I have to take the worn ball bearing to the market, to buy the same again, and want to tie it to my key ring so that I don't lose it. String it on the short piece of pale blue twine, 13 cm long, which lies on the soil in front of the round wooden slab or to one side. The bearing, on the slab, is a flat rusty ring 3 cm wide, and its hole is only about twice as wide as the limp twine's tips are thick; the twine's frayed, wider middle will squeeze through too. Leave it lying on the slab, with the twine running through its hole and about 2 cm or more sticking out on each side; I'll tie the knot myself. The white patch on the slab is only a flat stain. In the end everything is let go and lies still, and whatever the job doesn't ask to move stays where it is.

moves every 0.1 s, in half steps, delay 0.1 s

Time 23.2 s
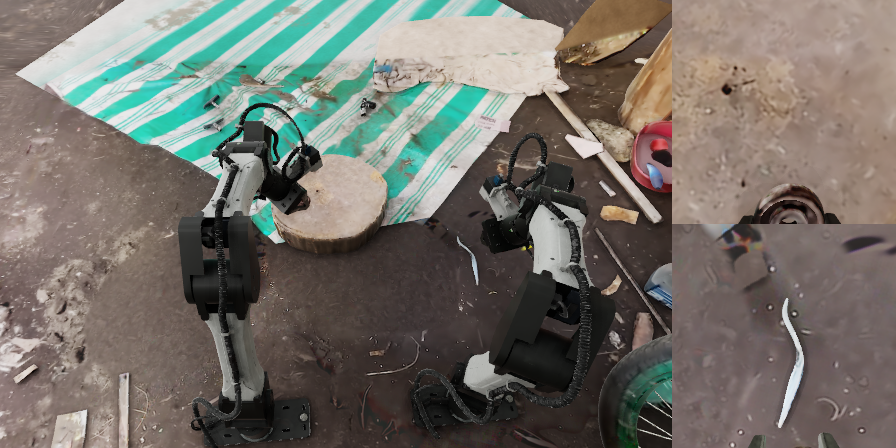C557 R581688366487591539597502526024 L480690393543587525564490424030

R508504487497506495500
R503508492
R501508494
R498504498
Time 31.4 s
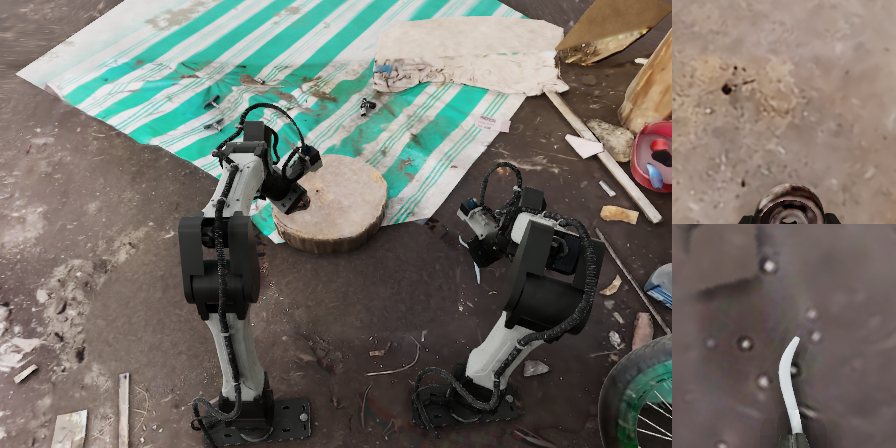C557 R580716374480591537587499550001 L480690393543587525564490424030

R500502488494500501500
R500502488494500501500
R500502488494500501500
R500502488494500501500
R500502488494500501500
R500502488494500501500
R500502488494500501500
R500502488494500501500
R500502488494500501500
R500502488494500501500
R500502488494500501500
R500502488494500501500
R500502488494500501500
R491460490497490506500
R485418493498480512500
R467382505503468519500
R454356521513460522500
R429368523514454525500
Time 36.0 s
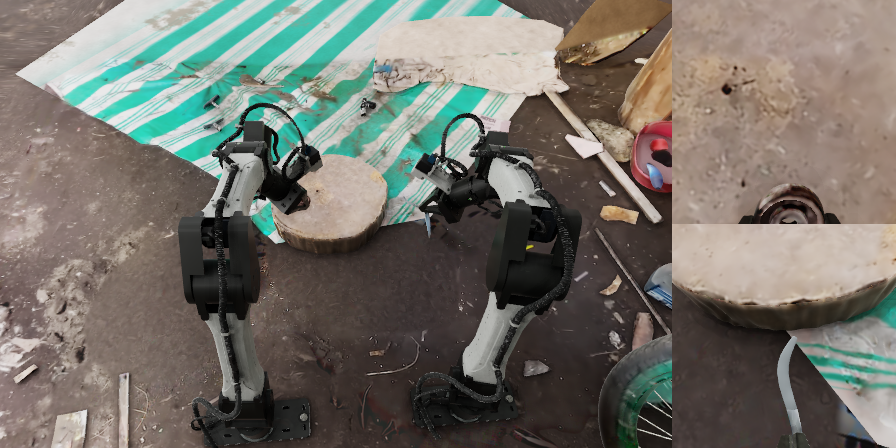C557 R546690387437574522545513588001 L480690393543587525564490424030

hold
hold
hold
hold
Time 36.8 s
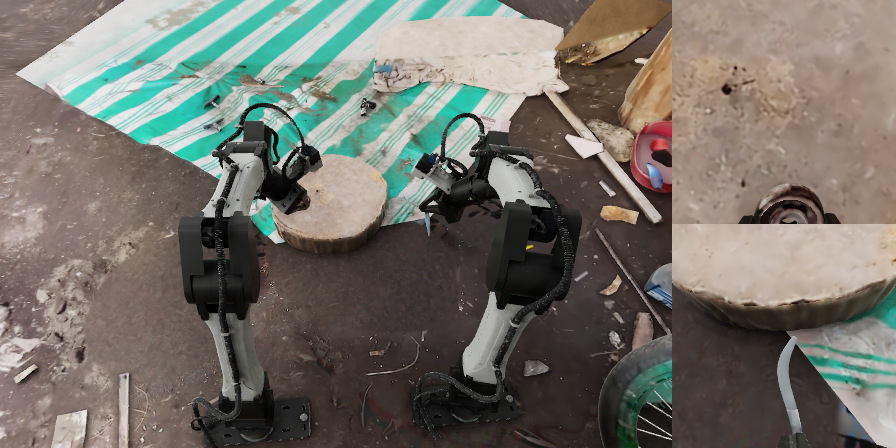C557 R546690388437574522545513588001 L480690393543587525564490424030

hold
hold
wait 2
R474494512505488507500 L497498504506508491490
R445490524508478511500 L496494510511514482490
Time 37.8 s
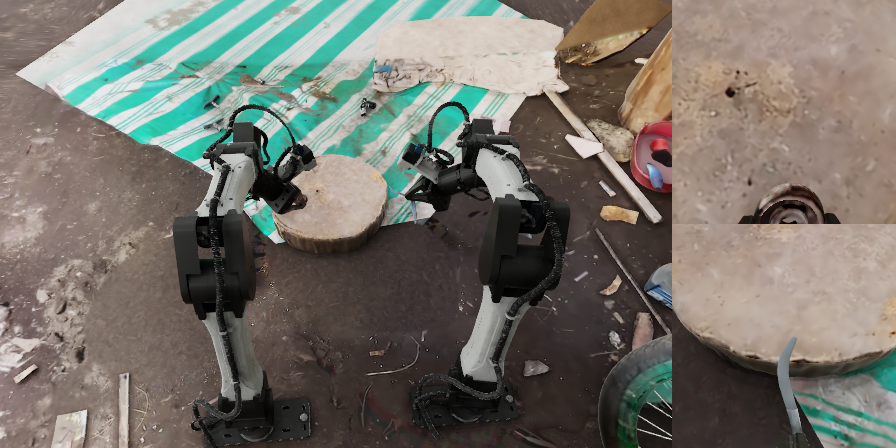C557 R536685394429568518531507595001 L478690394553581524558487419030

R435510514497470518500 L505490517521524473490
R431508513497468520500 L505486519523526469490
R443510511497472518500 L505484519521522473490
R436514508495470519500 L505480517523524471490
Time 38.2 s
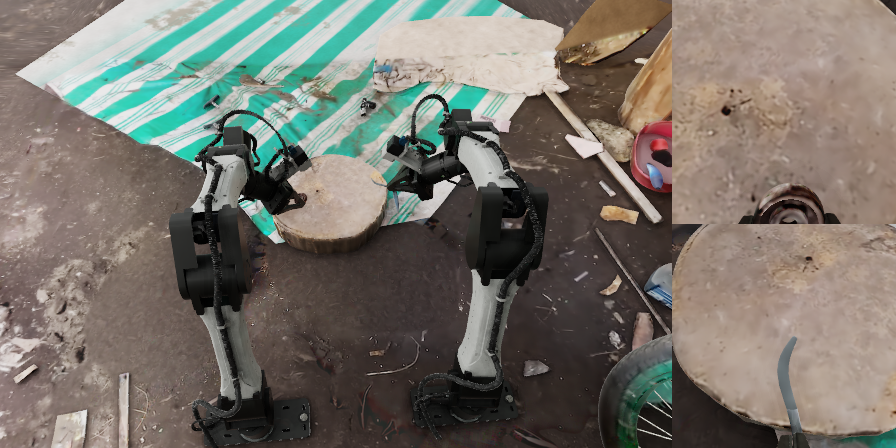C557 R525684400422562510515504599001 L478690396564573524549486414030

R432514507494468521500 L508476515525526470490
R444514507495474517500 L508478513523522473490
R439526498491474517500 L505480509521524469490
R438536494489476516500 L503478507520528465490
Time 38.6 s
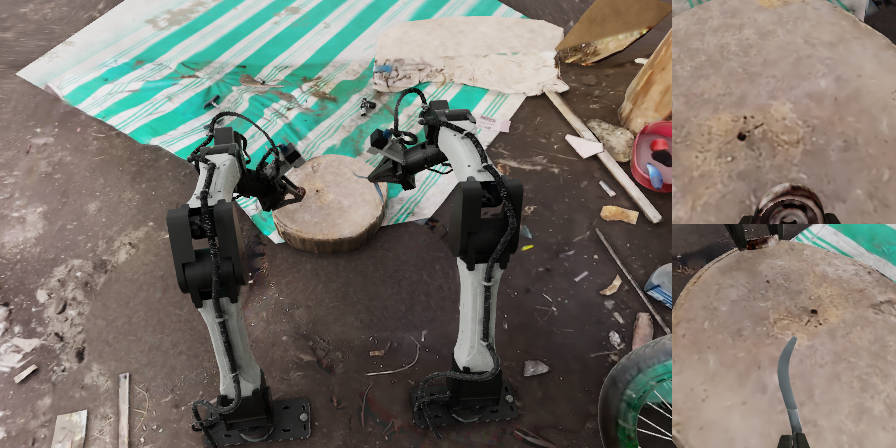C557 R515683403417556500500500600001 L477689399574563525539490408030

R456536497490482513500 L503480505515522470490
R457548489486486510500 L511486498513520472490
R464552486487490508500 L518488491510520473490
R465552492489492506500 L521486495512518474490
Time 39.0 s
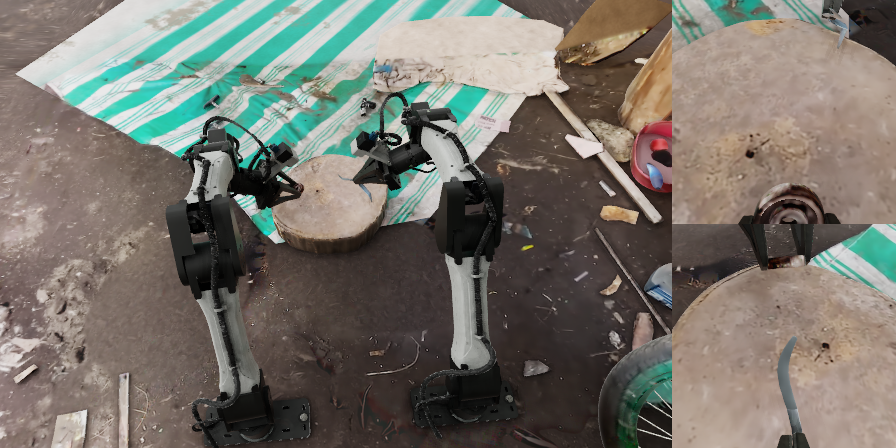C557 R507686403415552492491501600001 L478688401583552521527495404030

R472546495491494507500 L515488494508514477490
R478548500493496505500 L518492491506512479490
R481546505495496505500 L519492493505510481490
R481546507495496505500 L519494495503508482490
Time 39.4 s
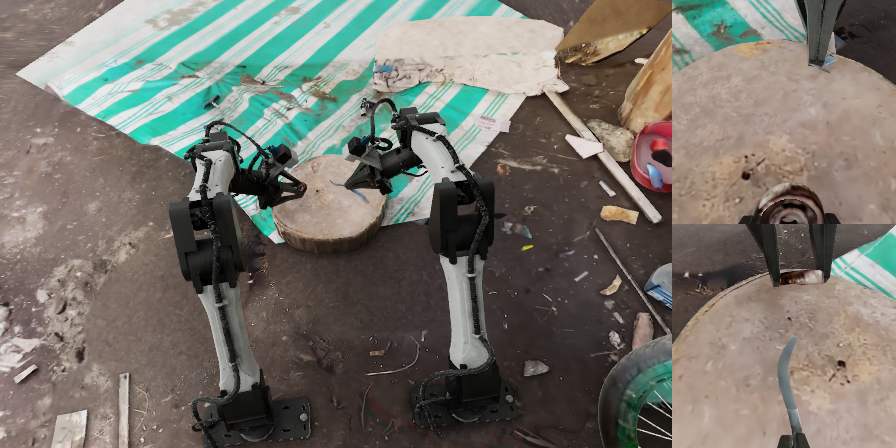C557 R503687402415551490488501599001 L479688401587547519523497403030

R481548505493496505500 L519496495503508484490
R481546505495496505500 L519496495503506484490
R483540505497498504500 L519496495501506484490
R483538507 L521496495501506484490
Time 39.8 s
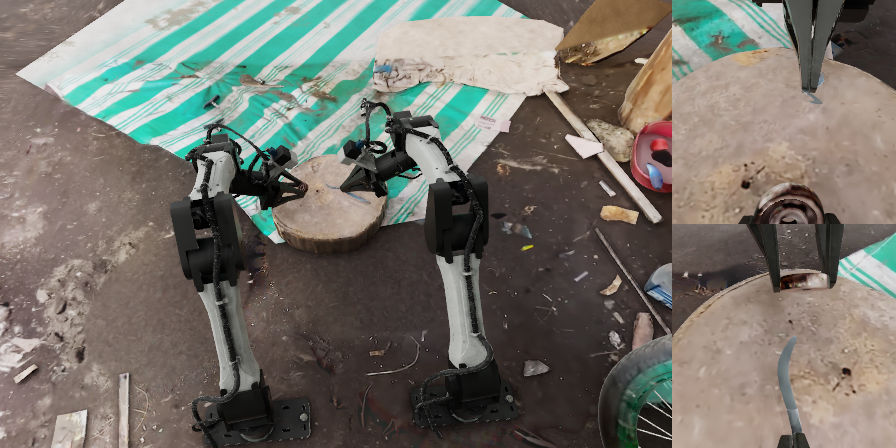C557 R501690402414550487486502599001 L480688401588543518521498402030

R485540506497498504500 L521500495500508486490
R489540502493498503500 L519500495500506488490
R496540501491500503500 L517496495500506490490
R500538502491500503500 L515492492500504490490
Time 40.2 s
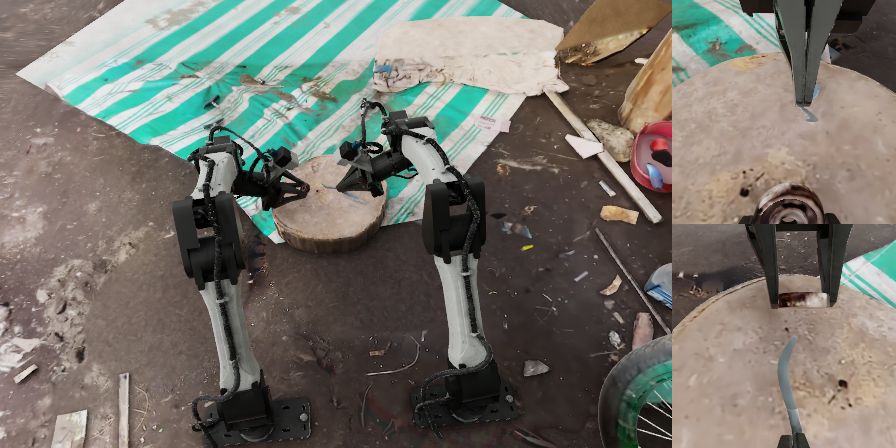C557 R499691403414550487485500599001 L481689402589541517519499402030

R500534502491500503500 L513492494500504490490
R500532502491500503500 L513492494498504489490
R500532502491502503500 L513494494498504489490
R500528500494502501500 L511496494497502491490
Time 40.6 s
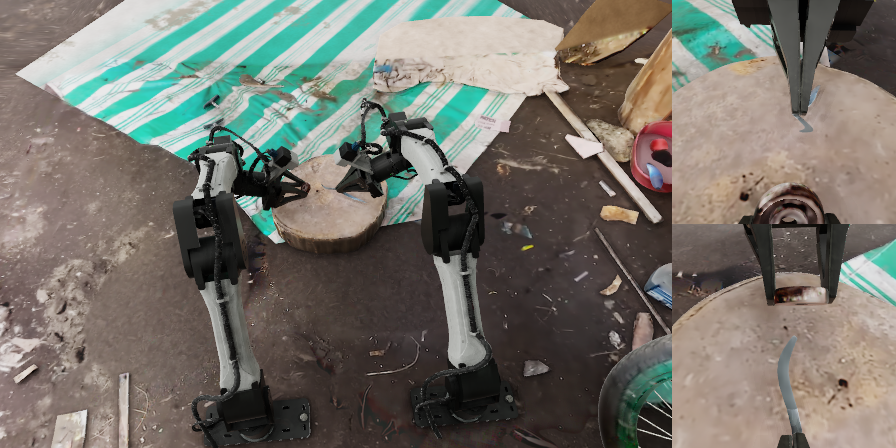C557 R499693403414549486485501599001 L481688402590540516518499402030

R502518500 L509498493497502495490
R502512498 L505498495
R502510498 L501502496
R502508498
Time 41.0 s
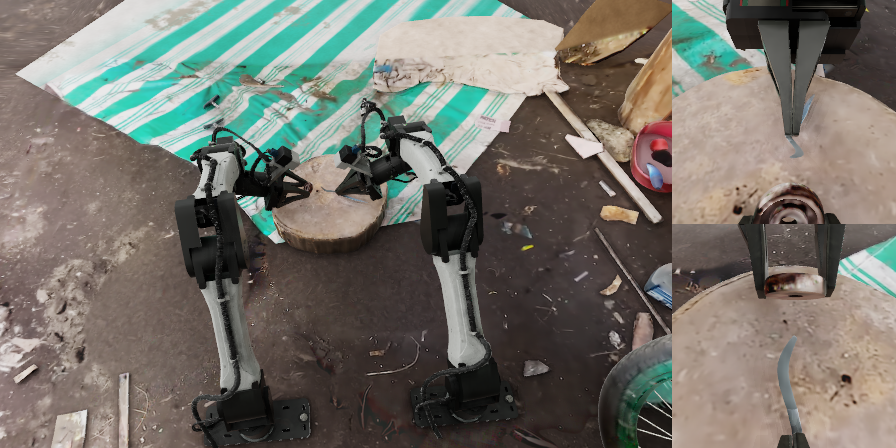C557 R498695403414549486485501599001 L483688401591538515517498402030

R502504498
hold
hold
hold
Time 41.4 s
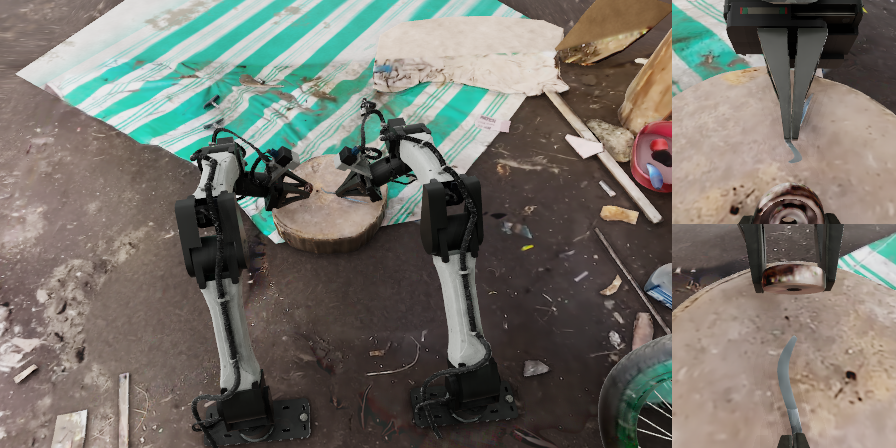C557 R498696403414549486486503599001 L483688401591537515517497402030

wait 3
L510488502506502501490
L520476503508504501490
L524480504508504501490
L523484506508506501490
L517488507506504501490
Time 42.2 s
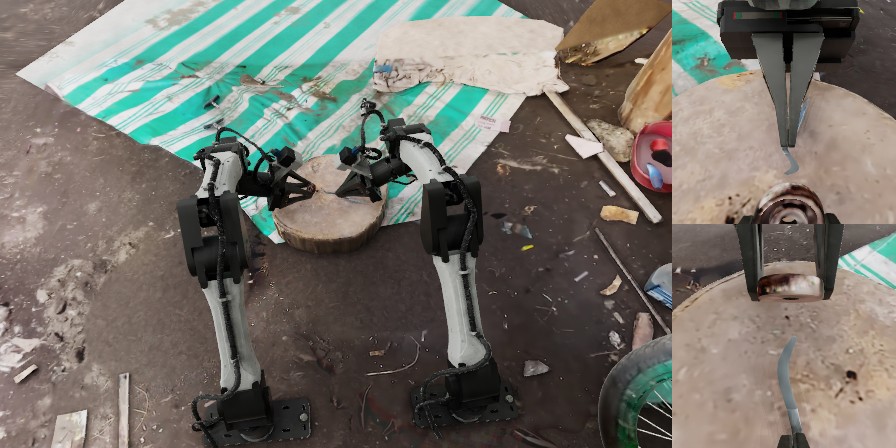C557 R498696403414549486486503599001 L485688400592537513515498401030

L513492508506502501490
L513504504
L515508505500502500490
L512508504
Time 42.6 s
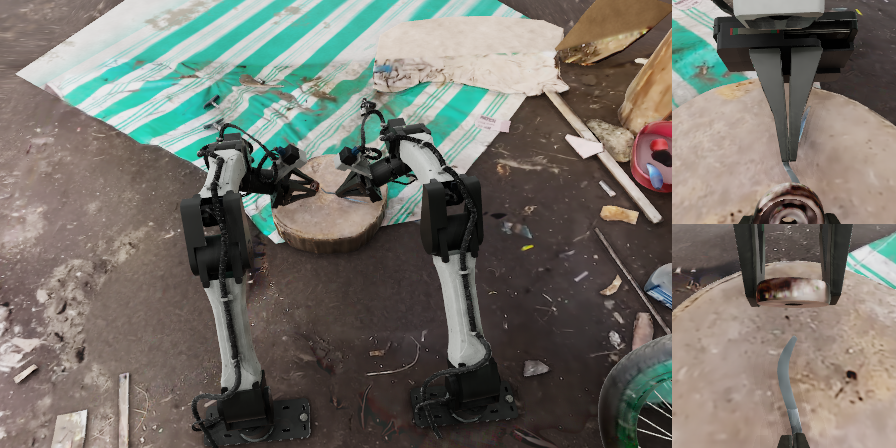C557 R498696403414549486486503599001 L487686401592537513514500401030

L508508503
L503504505
L503502505
L503500505
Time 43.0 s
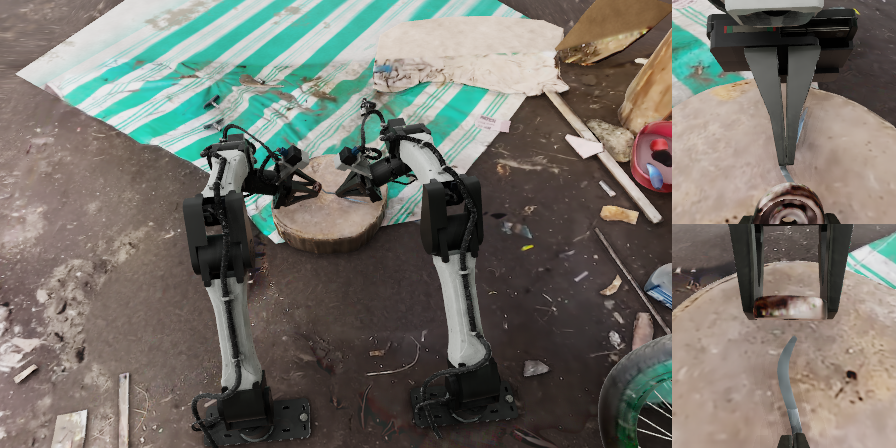C557 R498696403414549486486503599001 L488687401592537512513499401030

L501500504
L501500504
L501500504
hold
hold
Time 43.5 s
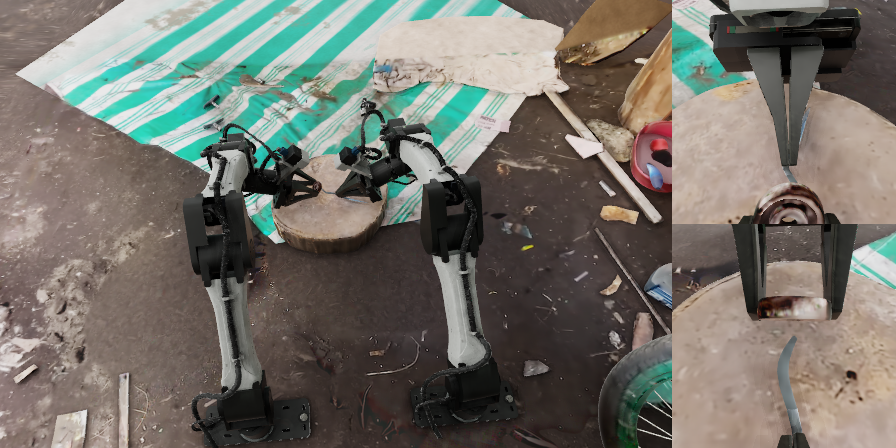C557 R498696403414549486486503599001 L488687402592537512513500401030

hold
hold
hold
L504502499
L506504499500502500490
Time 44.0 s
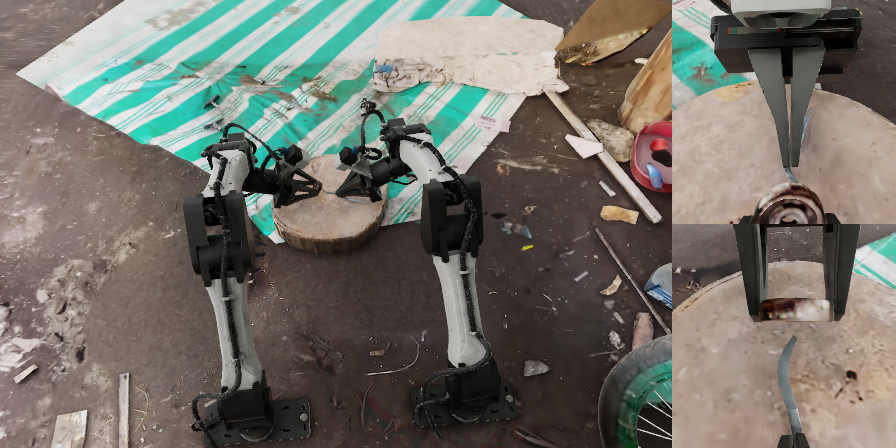C557 R498696403414549486486503599001 L488687402592537512513500401030

L506504499
L504504499
hold
hold
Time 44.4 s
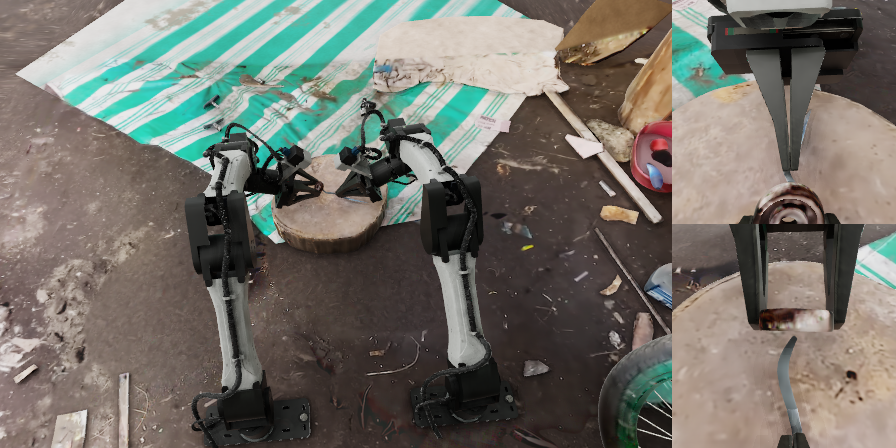C557 R498696403414549486486503599001 L489688402592537512513500401030

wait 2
L500500498
L502500498
L502502498
L504502499
L504504499498502500490
L506504499
L506506499
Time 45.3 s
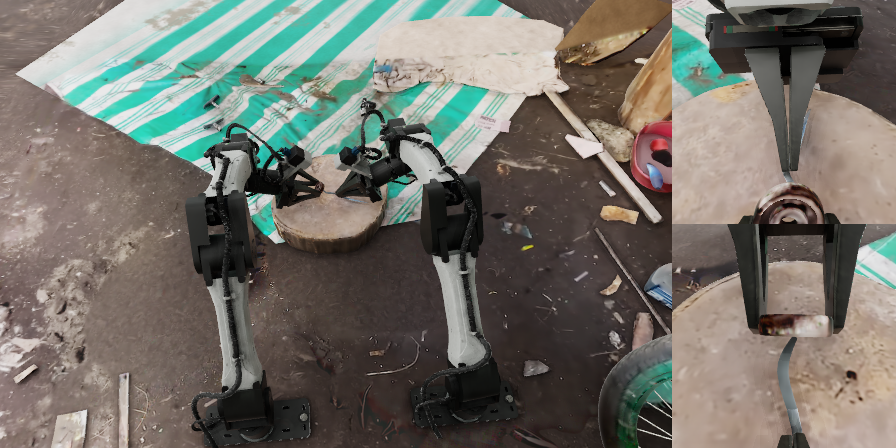C557 R498696403414549486486503599001 L489689402592537511512500401030

L507504495
L505500495
L503502496
hold
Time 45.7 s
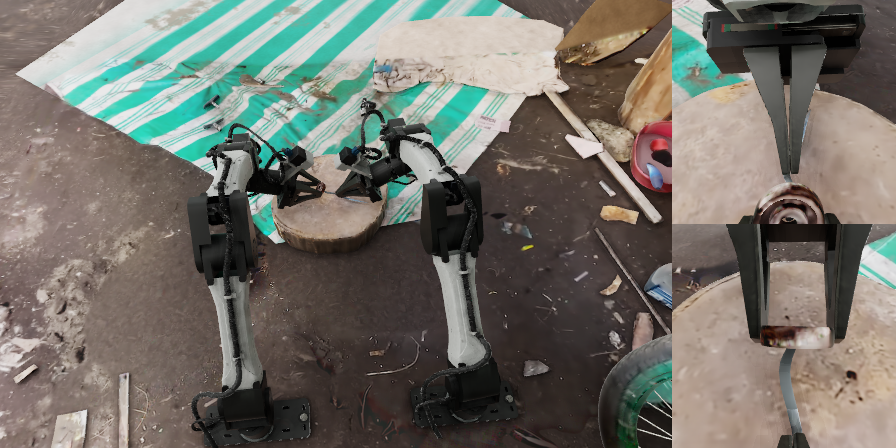C557 R498696403414549486486503599001 L490689402592537511512499401030

hold
hold
hold
hold
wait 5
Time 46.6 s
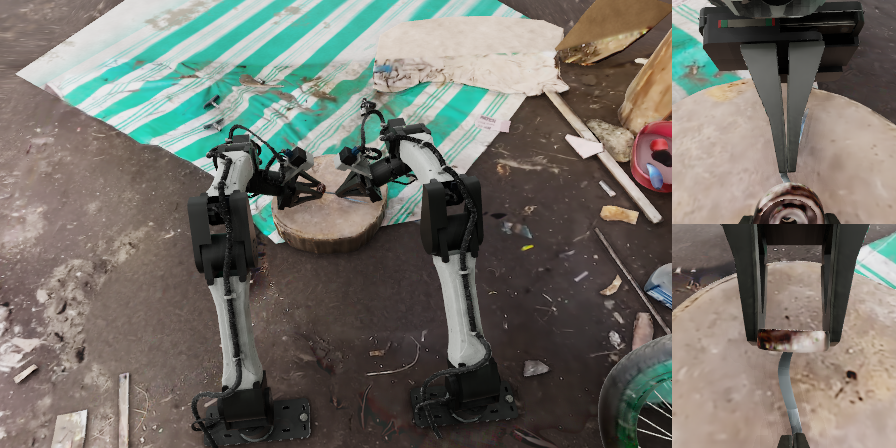C557 R498696403414549486486503599001 L490690402592537510512499401030

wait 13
L502498500
L504500501500502500490
L506502501
L506502501
L506504501
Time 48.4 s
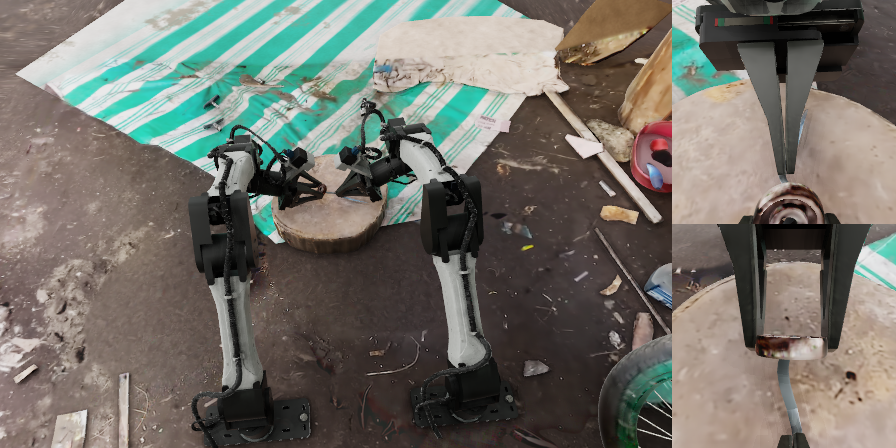C557 R498695403414549486486502599001 L491690401592537510511499401030

L506506503500502500490
L504506503
L501506504
L499506504
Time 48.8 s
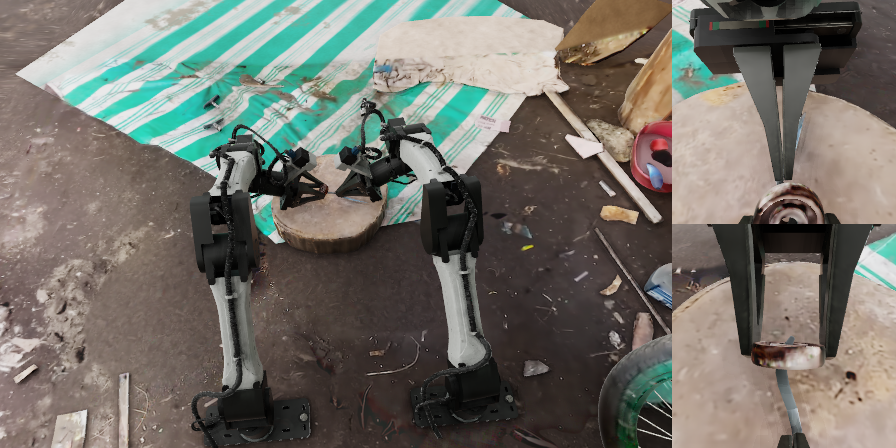C557 R498695403414549486486502599001 L492690401592537509510499401030

L499506504
L499506504
L499506504
L499506504
L499506504
L500506502
L500506500
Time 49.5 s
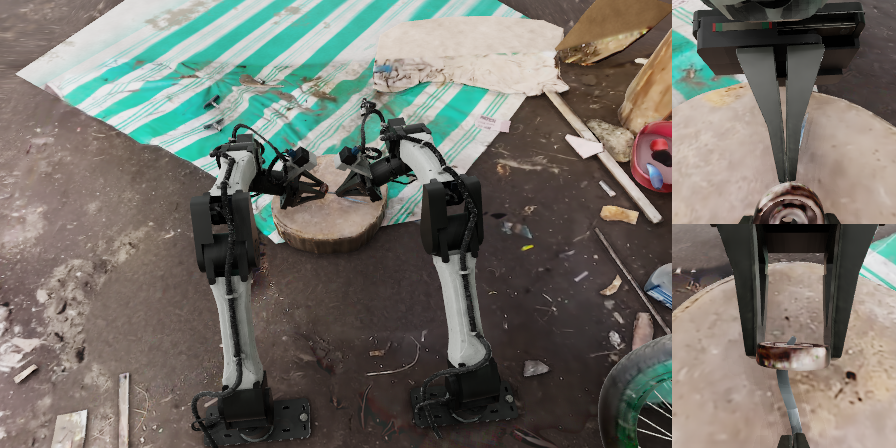C557 R498695403414549486486502599001 L492690402592537509510499401030

L500504498
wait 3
L504502499
L508504499498502500490
L510506500
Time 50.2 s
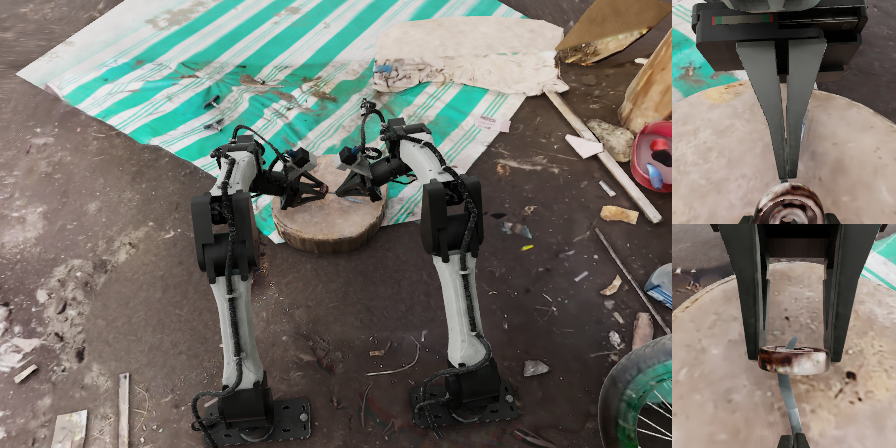C557 R498695403414549486486502599001 L492691402592537509510499401030

L512508500498504500490
L508506499
L504504501
hold
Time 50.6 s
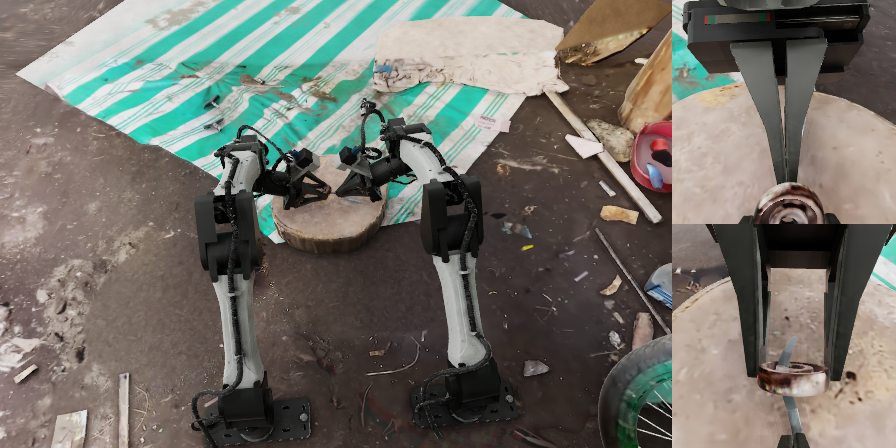C557 R498695403414549486486502599001 L493692402592537507508498400030

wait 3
L502502500
L502504500
L504504501
L506504501
L506506501
L506506501
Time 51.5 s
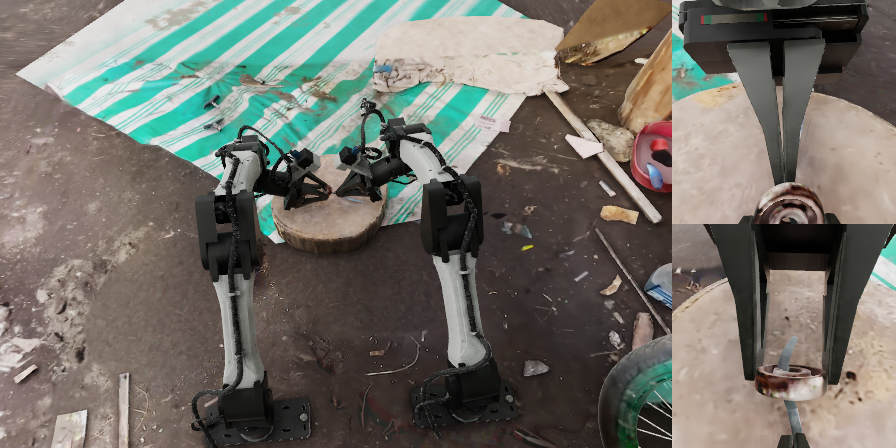C557 R498695403414549486486502599001 L494692402592537507508498400030

L506508503500502500490
L506510503
L506508503
L504504501
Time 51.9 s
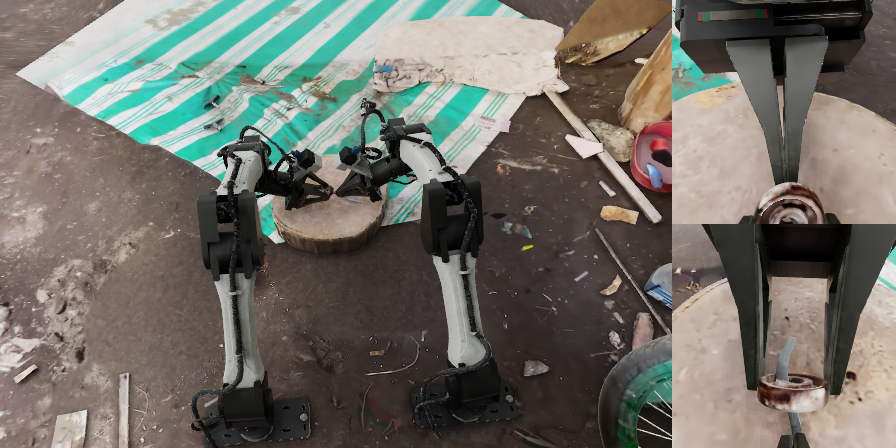C557 R498695403414549486486502599001 L495693402593537506507498400030

L504502501
L504502501
L506504501
L506504501
L506506503
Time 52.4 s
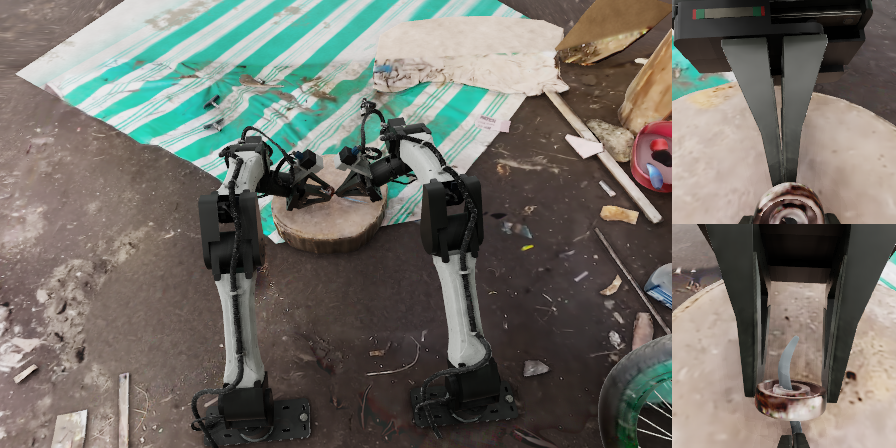C557 R498695403414549486486502599001 L495693402593537505507498400030

L506506503500502500490
L506508503
L506506503
L504502499
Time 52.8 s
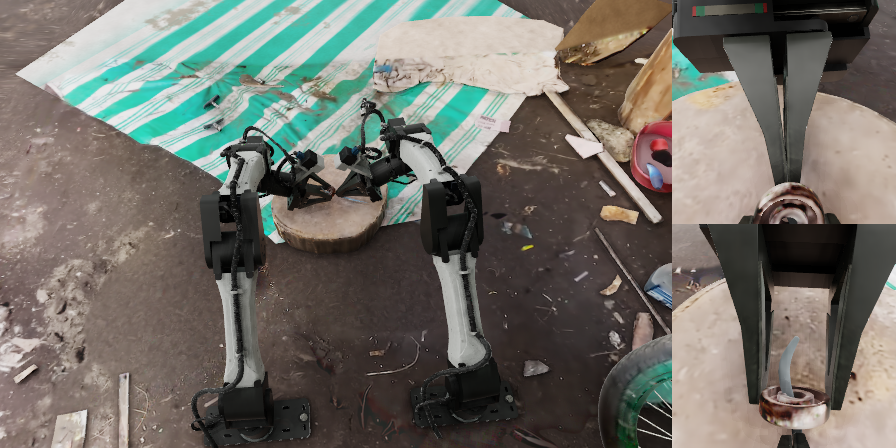C557 R498696403414549486486502599001 L496694402593537505506497400030

hold
hold
hold
hold
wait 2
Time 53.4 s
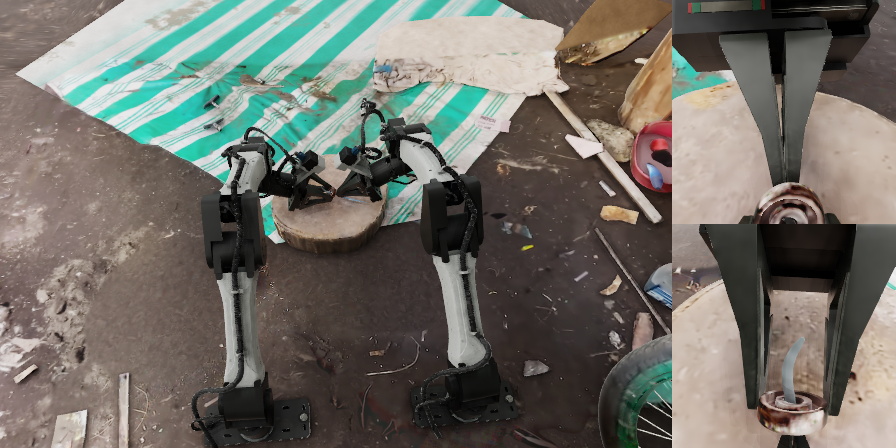C557 R498696403414549486486502599001 L496694402593537504506497400030

L504500501
L506502503
L508504503
L508504503
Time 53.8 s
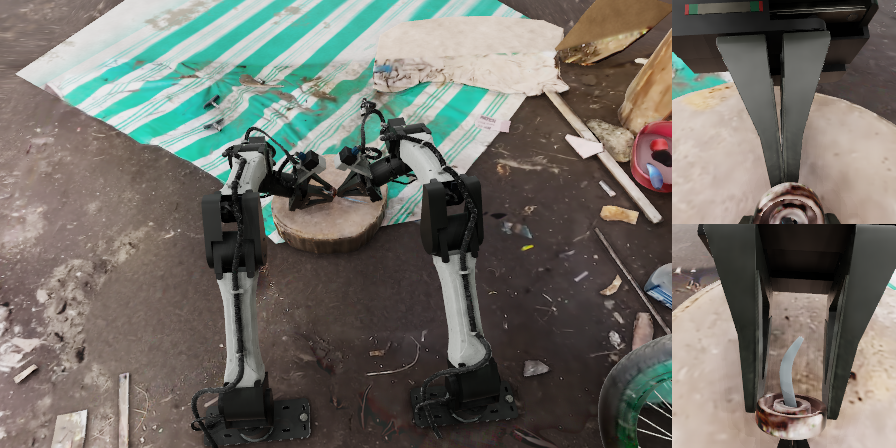C557 R498696403414549486486502599001 L497694402593537504505497400030

L503504505
L503504505
L503504505
L503504505
L503504505
L503504505
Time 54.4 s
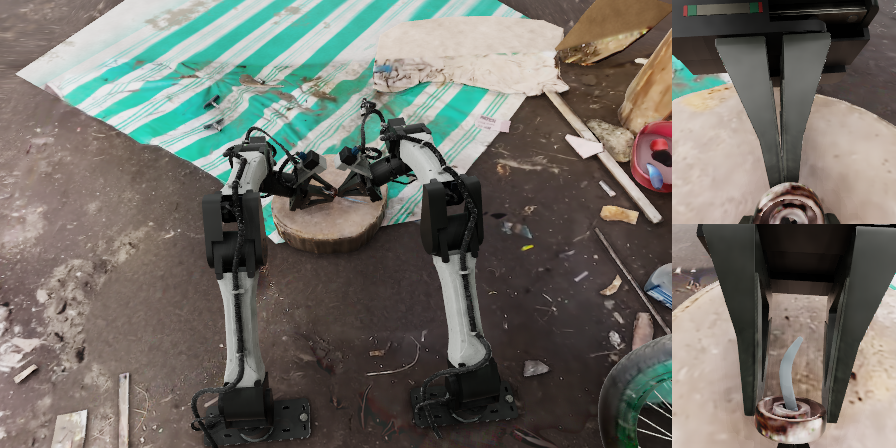C557 R498696403414549486486502599001 L497694402593537504506497400030

L504504503
L502504502
L502504500
L500504500
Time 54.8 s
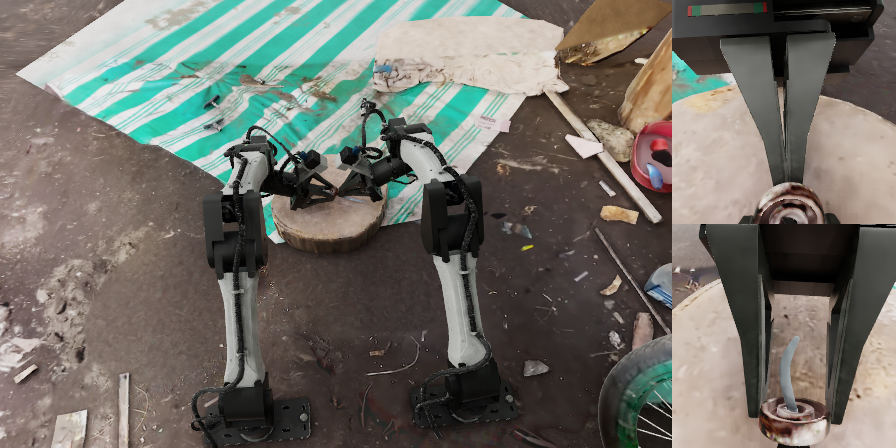C557 R499696403414549487486502599001 L497694403593537504506498400030

hold
hold
hold
R498504500 L498506498
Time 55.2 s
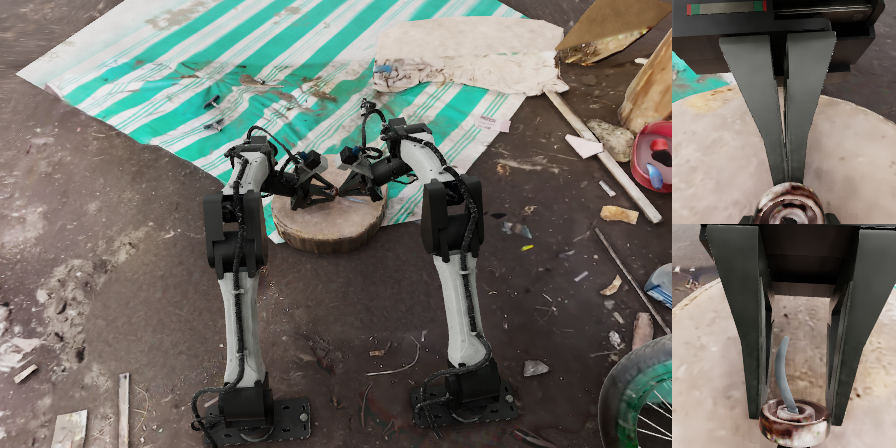C557 R499696403414549487486502599001 L497694403593537504506498400030

R498508500 L498510498
R498512500 L498514498
R498514502 L498516500
R497516504 L498518502
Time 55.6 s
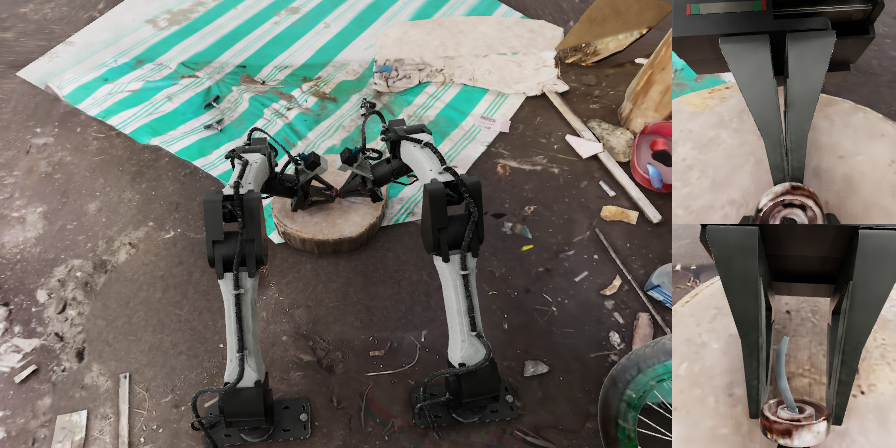C557 R499697402414549486486504599001 L498695403593537504506497400030

R495518503 L498520502
R495520503 L498522502
R497520504 L498522502
R495518505 L497520504
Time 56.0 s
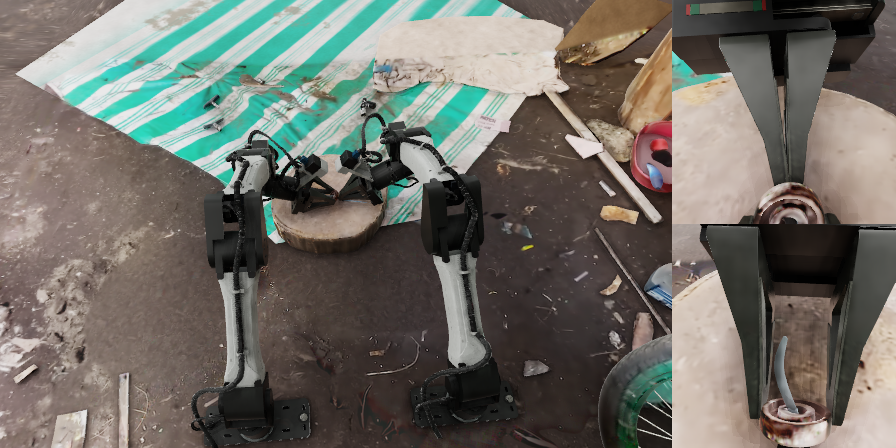C557 R499698402414549486486504599001 L498697402593537504506497400030

R495520505 L497522504
R500500500500500500500 L500500500
L500500500500500500490
L498500500
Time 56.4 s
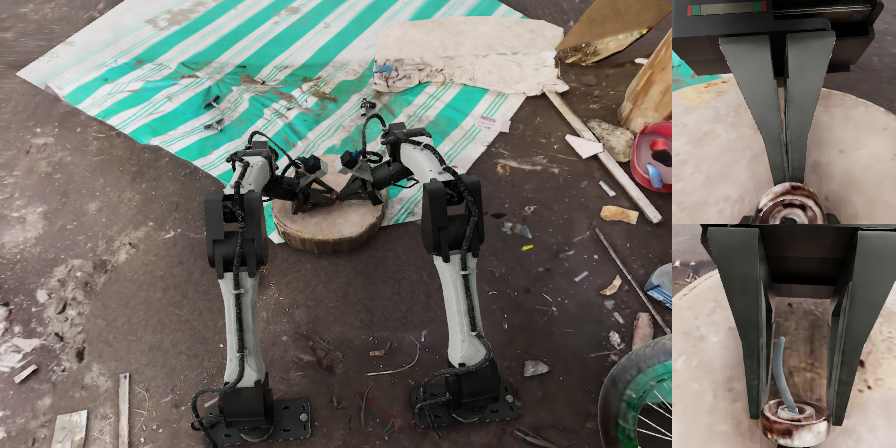C557 R499698402414549486486504599001 L498697402593536504506497400030

hold
hold
R500500500500500500524
R500500500500500500524
R500500500500500500516
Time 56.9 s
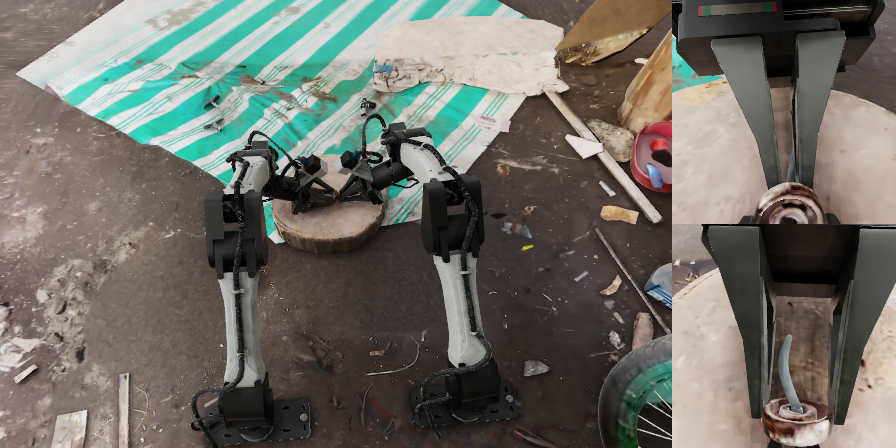C557 R499699402414549486486504599024 L498697403593536505506498400030

hold
hold
hold
R518486499501514496500
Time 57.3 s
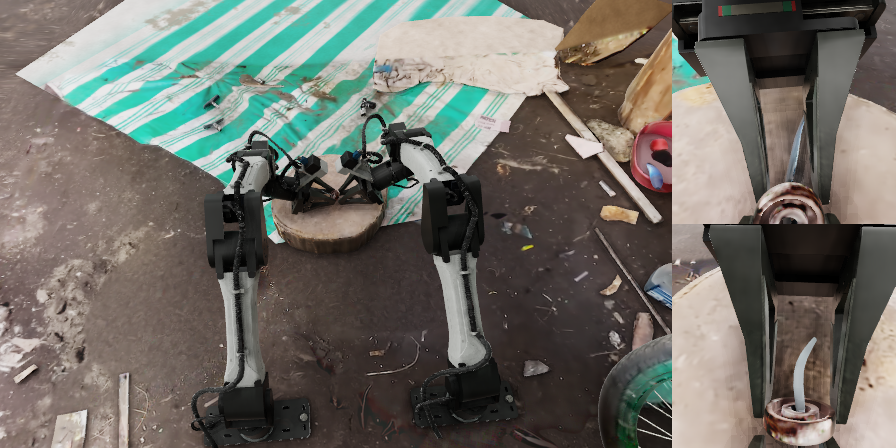C557 R499699402414549486486504599024 L498697403593536505506498400030

R537472498500528490500
R553456497502540486500
R563440512511546484500
R574444518513552482500 L500500500499500516490
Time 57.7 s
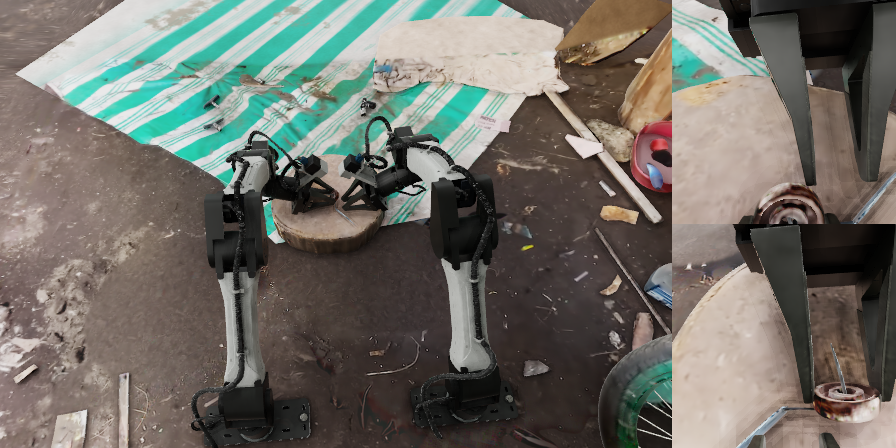C557 R504693395416554494499510599024 L498697403593536504506498400030

R580456517511554480500 L502500500499500530490
R579468513509552479500 L504496501497500542490
R575474514509548481500 L506488501499500544490
R560480518508540485500 L502488500499500540490
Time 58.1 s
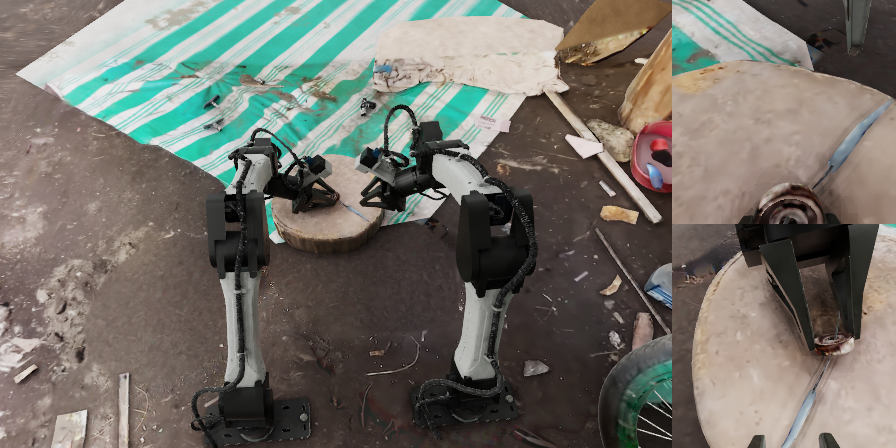C557 R515686392422562513523508597024 L499699403588548503505498400030

R554484519508536487500 L498488498500498538490
R547490520508532487500 L497486495498498534490
R544490517508528489500 L497486495499498532490
R541488521510524491500 L496486497499498530490
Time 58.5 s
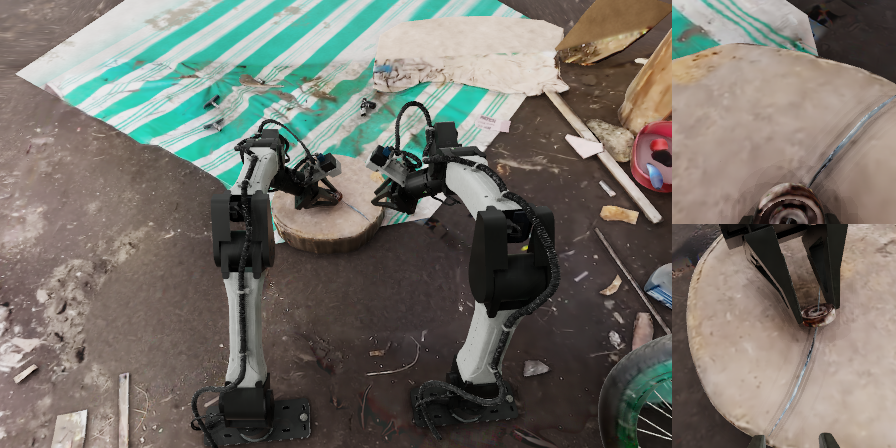C557 R521683390428566522536507593024 L499699403581558502504498400030

R537488522510522491500 L496484497500498526490
R533492522510520491500 L496484497500496524490
R527494521509516493500 L494484497501496518490
R523496522511512496500 L496484497501498531490
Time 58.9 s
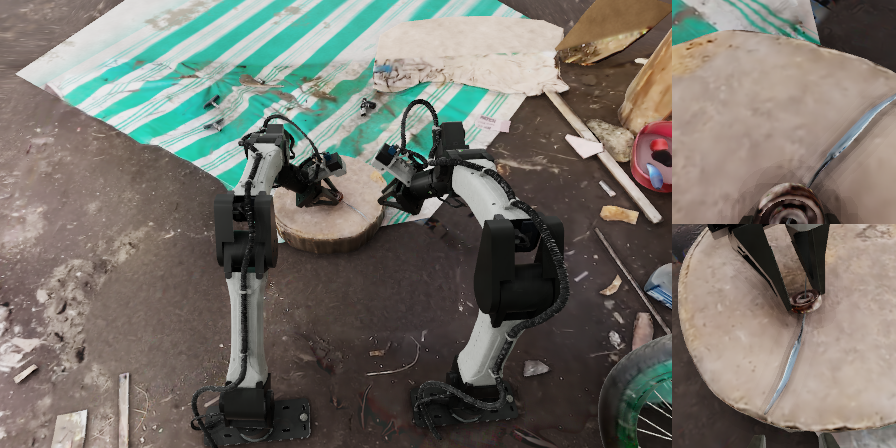C557 R524681389432568527542507591024 L500699403576564502505497400030

R520498526511510496500 L498484498501498543490
R518500525511508496500 L498484498500498553490
R516498525511508498500 L496486497499496555490
R516498525511508498500 L490492498497494556490
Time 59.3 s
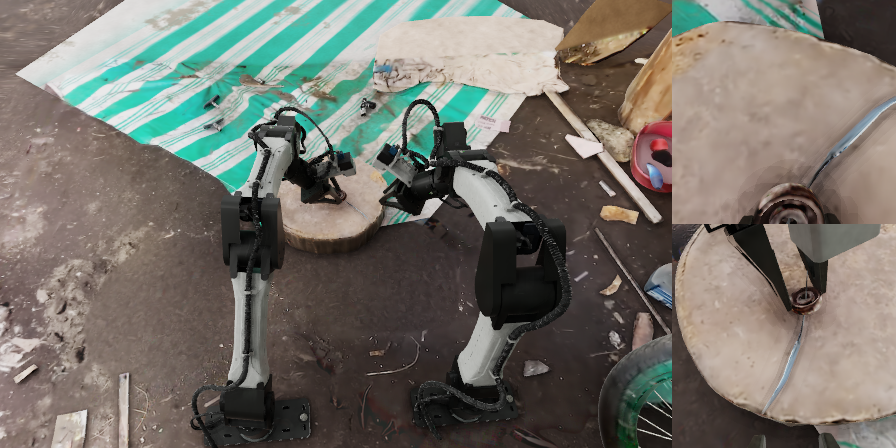C557 R525682389433568528543506590024 L502697403563578502503501400030

R513498522511506498500 L485506495493492558490
R507496517511504498500 L481514495491492543490
R502496512506502499500 L477520490489492529490
R501496506 L475516490491492519490
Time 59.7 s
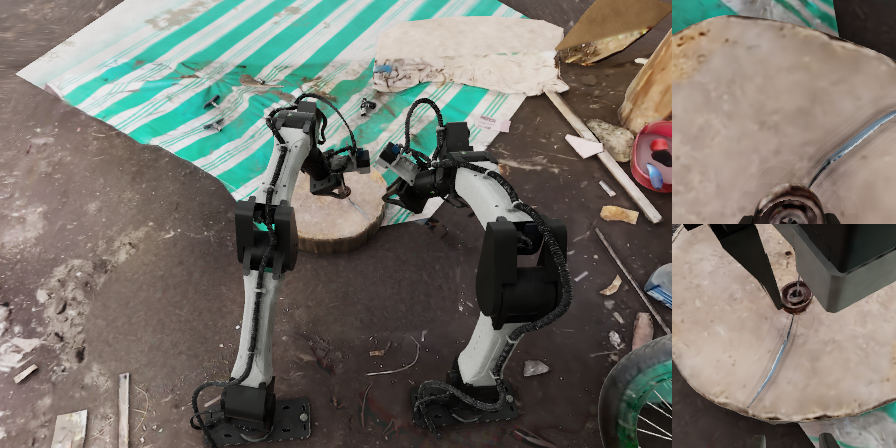C557 R526682392434568532546502589024 L504696403547588502502501400030

R500498502 L480508497494492511490
L484502501498494510490
L485502504499494508490
L489500504501496506490
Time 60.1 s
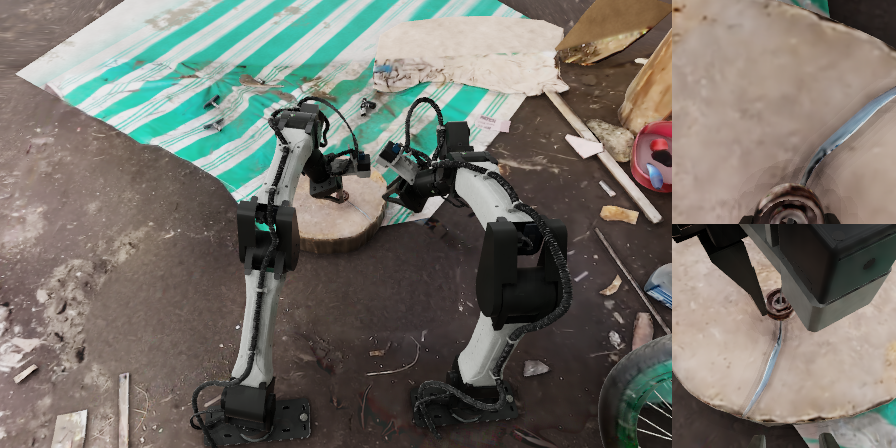C557 R526682392434568533546502589024 L502697403543590500504498400030

L493502503
L496502501
hold
hold
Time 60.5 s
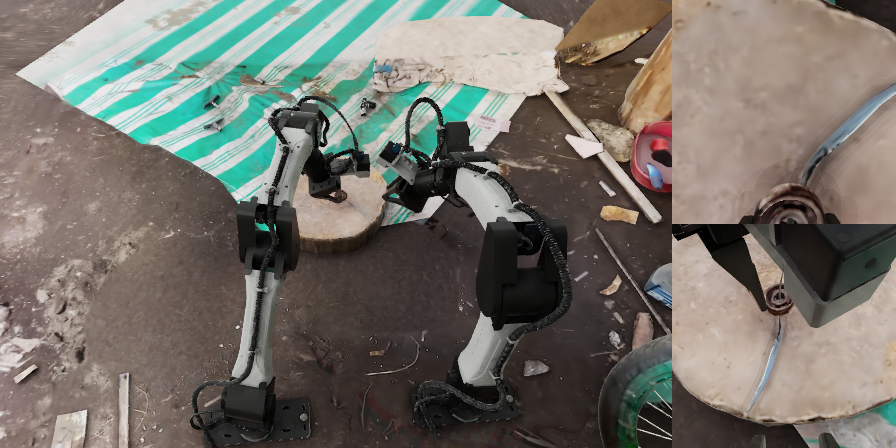C557 R526682392434568533546502589024 L501697403541591501505498400030

hold
L500502500
L500504502
L501504504
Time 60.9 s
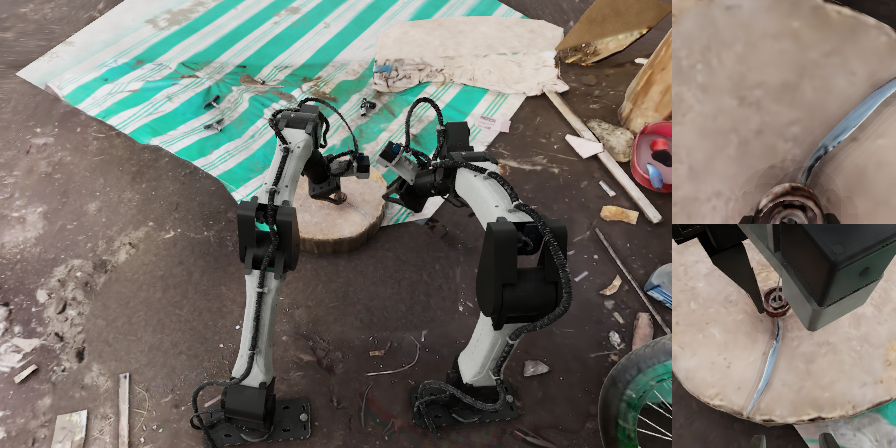C557 R526682392434568533546502589024 L501699402541591499505496400030

L503500509
L503496509507500497490
L500500500500500500490
hold
